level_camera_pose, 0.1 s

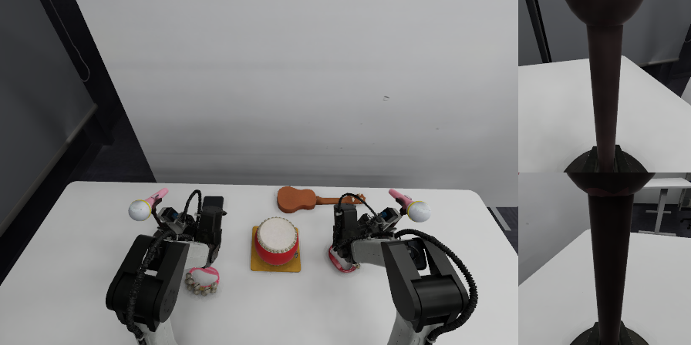R 402 723 427, 94 16 31, 31 4 -95, 11. L -298 718 428, -92 14 37, 37 -3 93, 11. Camera 840, 0 74 67, 100 0 0
R600681357594516531531504405011 L425680357408514537537497593011

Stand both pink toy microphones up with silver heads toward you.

R600681357593517532532503405000 L425680357408514537537497593000
